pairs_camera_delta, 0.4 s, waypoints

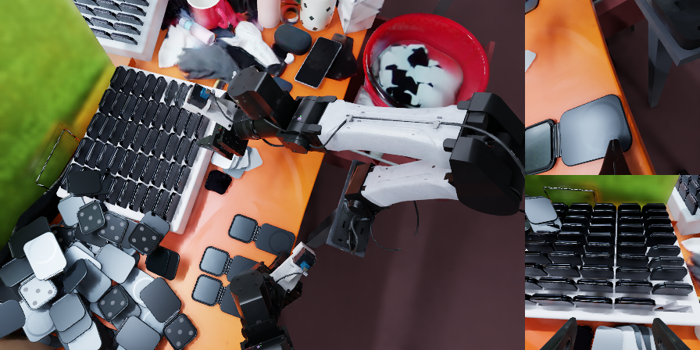R -110 -94 687, -78 -1 62, 25 -92 30, 69. L 40 176 734, 25 -49 84, 77 62 13, 0. Camera 770, 0 -29 -96

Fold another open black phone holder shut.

R: position x=+45 y=+120 z=-6 rotation rx=-7.3 ry=+26.2 rz=-2.5 grip=-1 | L: position x=+4 y=-15 z=-14 rotation rx=+5.1 ry=+1.0 rz=+2.3
